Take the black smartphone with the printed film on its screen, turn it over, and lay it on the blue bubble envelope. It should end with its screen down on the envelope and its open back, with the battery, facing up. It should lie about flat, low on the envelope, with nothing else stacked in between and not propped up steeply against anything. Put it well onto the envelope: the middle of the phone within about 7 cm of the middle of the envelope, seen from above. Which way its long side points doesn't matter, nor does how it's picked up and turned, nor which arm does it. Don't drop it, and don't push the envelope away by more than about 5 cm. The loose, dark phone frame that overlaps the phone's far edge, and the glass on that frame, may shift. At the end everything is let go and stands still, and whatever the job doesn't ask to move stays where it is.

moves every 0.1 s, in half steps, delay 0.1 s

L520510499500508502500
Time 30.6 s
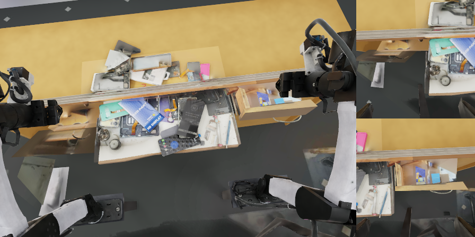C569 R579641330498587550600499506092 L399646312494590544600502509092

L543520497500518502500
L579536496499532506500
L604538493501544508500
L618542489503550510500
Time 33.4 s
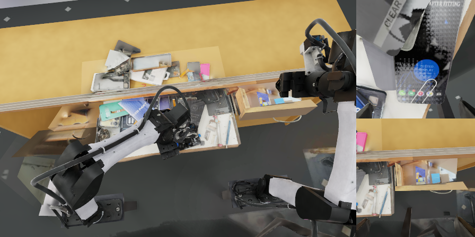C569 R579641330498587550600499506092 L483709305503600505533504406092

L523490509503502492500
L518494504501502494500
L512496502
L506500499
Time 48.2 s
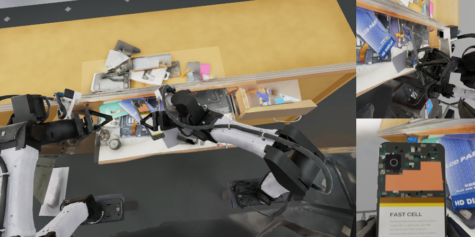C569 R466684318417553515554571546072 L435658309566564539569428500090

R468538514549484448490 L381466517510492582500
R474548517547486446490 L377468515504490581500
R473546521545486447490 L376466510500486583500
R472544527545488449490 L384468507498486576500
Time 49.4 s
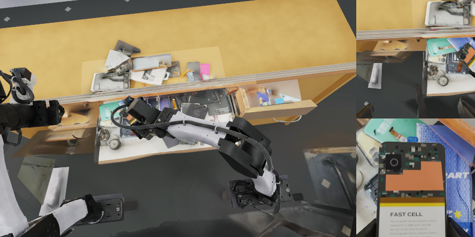C569 R457705325455583532565506576072 L400647312496590544600501508090

R500502518 L494492499
R500504516 L498490500
R500504514 L498490500
R501504510 L498492498
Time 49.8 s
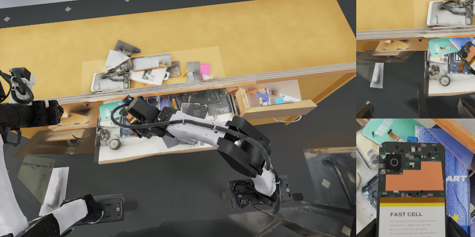C569 R457705326455583533565506576072 L399646312495590544600501508090

R501504506 L500496500
hold
hold
hold
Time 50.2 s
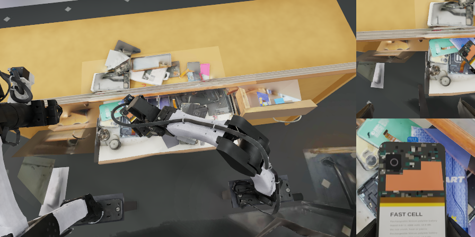C569 R457706327455583533566505575072 L399646312495590544600502508090

hold
R499504504498506500490
R499508508498508500490
R501512508498508500490
R503512510498508498490
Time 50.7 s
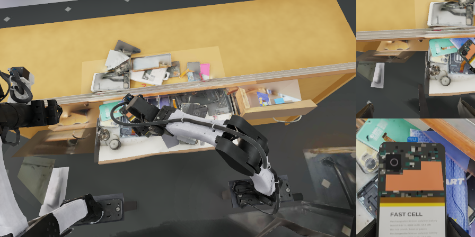C569 R457706328456583534567506574072 L399646312495590544600502508090

R502512514498508500490
R500508514500508500490
R502506512
R502504516
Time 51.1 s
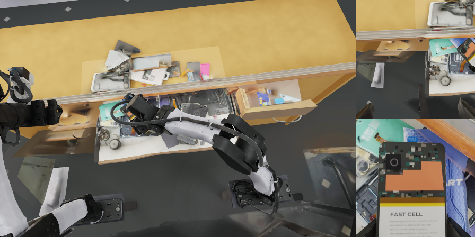C569 R456708329457583535569506572072 L399646312495590544600502508090

R500500500500500500490
R500500500
hold
hold
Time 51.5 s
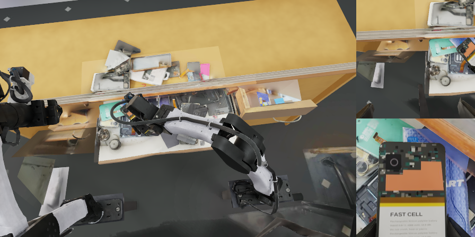C569 R456708329457583534569507572072 L399646312495590544600502509090

R499500504
R501500510
R500500512
R500500516
R500500518
R498500514
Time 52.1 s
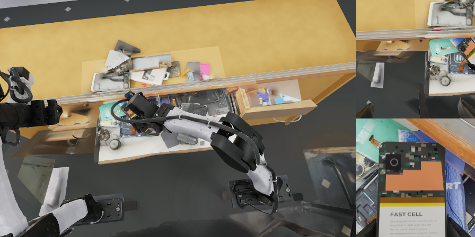C569 R456709332457583535570507571072 L399646312495590544600502509090

R498500514
R498500514
R498498512
R498498514
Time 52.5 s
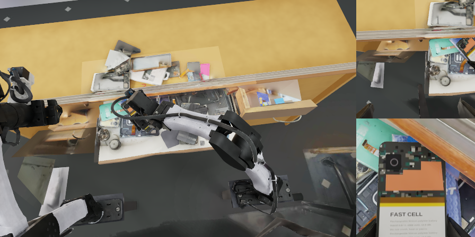C569 R456709335457583536571506570072 L399646312495590544600502509090

R498498514
R498498512
R499502510500498498490
R499506508
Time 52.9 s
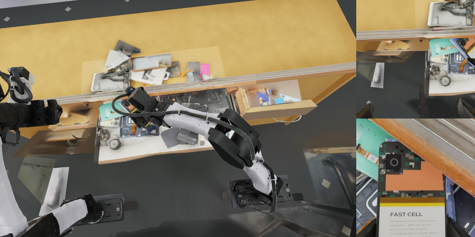C569 R456710337457583536571506570072 L399646312495590544600502509090

R499506506
R504512502497496496490
R504516501497496496490
R504516497497496496490
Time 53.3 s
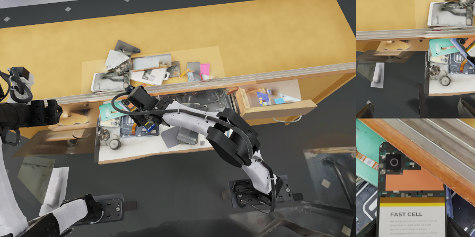C569 R456710339458583536571506570072 L399646312495590544600502509090

R505520493497496496490
R503522490495496495490
R503518490497496496490
R503520490495496495490
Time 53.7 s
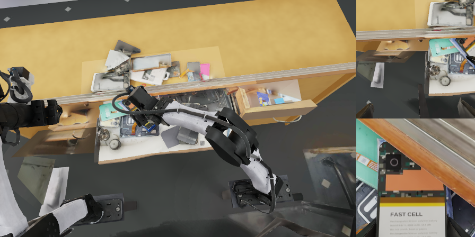C569 R456713339459584536571505570072 L399646312495590544600502509090

R503520490495496495490
R503518490497496496490
R505520491495496495490
R505522489495496493490
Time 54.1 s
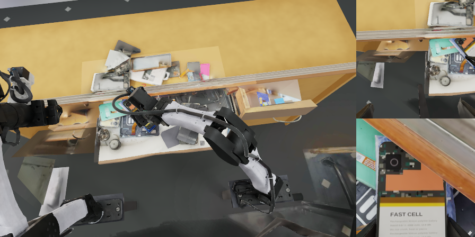C569 R457714338460585535571505570072 L399646312495590544600502509090

R505518491497496496490
R505522489495496493490
R508530487495496493490
R507530489495496493490
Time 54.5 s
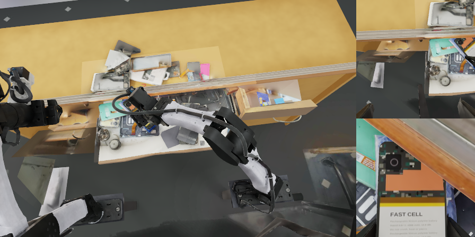C569 R456714339460585535571505570072 L399646312495590544600502509090

R510534487493496493490
R510540485493496491490
R510540485493496491490
R512546485493496491490
R500500500500500500490
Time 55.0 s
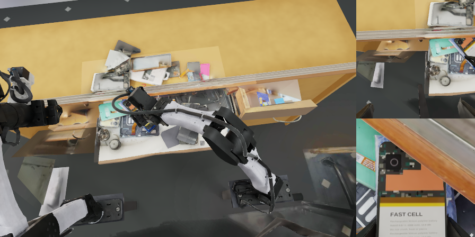C569 R456714339460585535571505570072 L399646312495590544600502509090

hold
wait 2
R502502498500500500514
R502502498500500500513
R502504498500500498511
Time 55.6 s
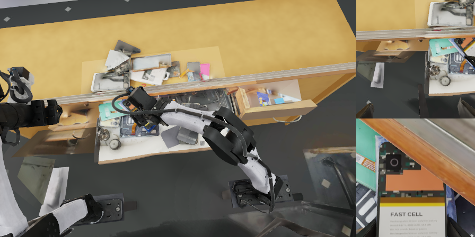C569 R456714339459584536571505570083 L399646312495590544600502509090

R504506497
R504504497
R502504496
R505494493
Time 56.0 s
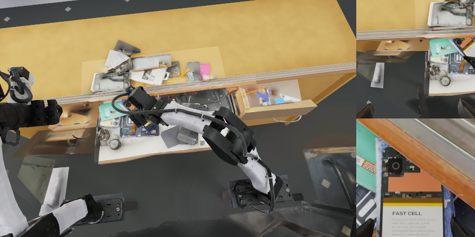C569 R456714339460584536572505570083 L399646312495590544600502509090

R507482491
R514456484498500500509
R521432476500500500509
R528406471
